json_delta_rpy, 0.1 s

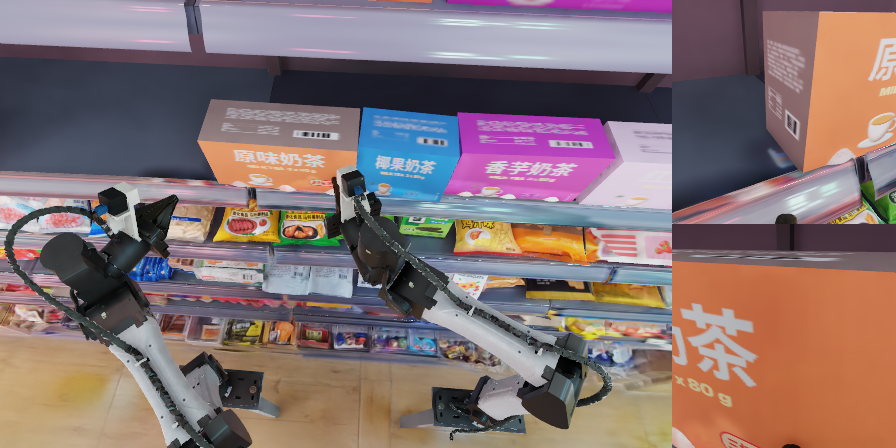R 325 54 328, 90 44 0, 44 -90 1, 0. L 263 346 325, 91 -42 -1, -42 -91 2, 0. Camera -81 27 894, 49 3 -87, 8 -100 1

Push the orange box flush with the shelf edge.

{"left": {"position": {"x": 0.3, "y": 0.0, "z": 0.1}}}
